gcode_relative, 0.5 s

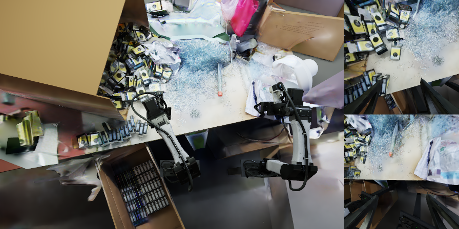R 299 -182 250, 37 39 -84, 14 -92 -37, 92. L 301 344 189, 48 -3 -88, -8 -100 -1, 78. Camera -53 281 1437, 26 0 -97, -1 -100 0

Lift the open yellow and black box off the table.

T1 G91 G1 X8.2 Y49.9 Z-31.0 A12.1 B2.1 C4.9 S91.8
T2 G91 G1 X12.1 Y28.7 Z-62.4 A-0.6 B-0.1 C-2.5 S76.8
